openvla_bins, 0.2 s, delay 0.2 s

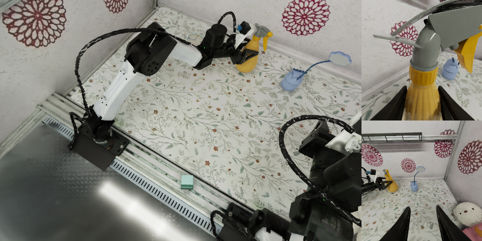R 365 18 470, 50 -68 54, 86 46 -22, 47. L 288 -293 790, 98 -14 17, 20 88 -43, 57. Camera 694, 0 -44 -90

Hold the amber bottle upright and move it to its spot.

128 128 128 128 128 128 130 128 128 128 128 128 128 126
